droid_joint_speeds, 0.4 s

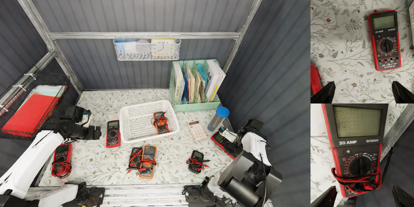R joints -44 81 52 -43 5 -79, 208 -516 78, 17 -27 -95, 55 -77 32, 86. L joints -4 71 61 -61 -2 -4, 266 289 149, 33 0 -94, 0 -100 0, 87. Camera -52 -58 798, 63 -1 -77, -2 -100 0

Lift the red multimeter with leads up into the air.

[0.01, -0.02, -0.03, -0.02, 0.00, 0.02, 0.00, 0.00, 0.00, 0.00, 0.00, 0.00, 0.00, 0.00]
